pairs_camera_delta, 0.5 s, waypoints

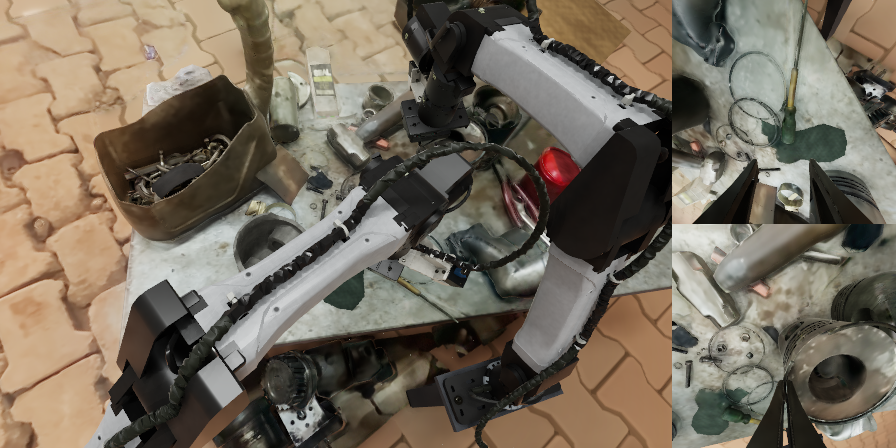R 163 -157 654, 2 28 96, 98 -17 3, 5. L 85 49 577, 8 30 95, -47 85 -23, 52. Camera 623, 13 -48 -87

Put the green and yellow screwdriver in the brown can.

R: position x=+0 y=+0 z=-1 rotation rx=+0.1 ry=+0.0 rz=+0.0 grip=-5 | L: position x=+3 y=+23 z=+34 rotation rx=-1.4 ry=-0.2 rz=+3.9 grip=-1
